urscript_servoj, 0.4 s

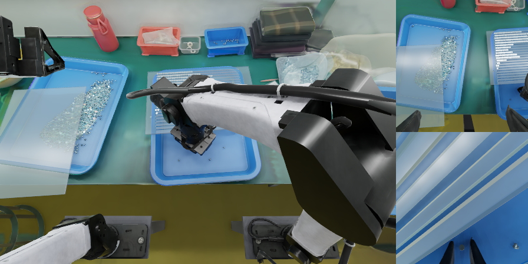R joints 46 111 74 -53 2 83, 244 14 17, 1 -3 -100, -60 -80 2, 15. L joints 14 77 100 -84 7 11, 276 275 312, 49 0 -87, 1 -100 1, 92. Camera 50 1 552, 40 0 -91, 0 -100 0
servoj([0.7952, 1.9458, 1.2829, -0.9266, 0.0412, 1.4434]) # right
rq_move(213) # right
servoj([0.2360, 1.3481, 1.7370, -1.4700, 0.1279, 0.1966]) # left
rq_move(0) # left

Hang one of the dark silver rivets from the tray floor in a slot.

servoj([0.7952, 1.9468, 1.2685, -0.9113, 0.0413, 1.4353]) # right
rq_move(226) # right
